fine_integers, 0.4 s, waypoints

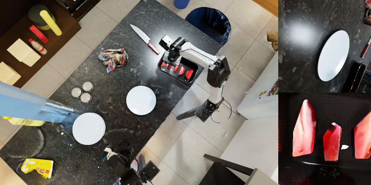R 382 -312 95, 1 1 -100, -91 -41 -1, 35. L 234 225 161, 58 -49 -65, 51 -40 76, 19. Camera 213 137 1143, 16 -16 -97, -71 -71 0
38190,-31229,9453,-26310,16979,-85,3474,23438,22509,16107,20909,9952,4431,1880

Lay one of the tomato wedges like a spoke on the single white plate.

37700,-31126,9309,-26442,17060,270,3435,23340,22483,16127,20917,9937,4316,1982
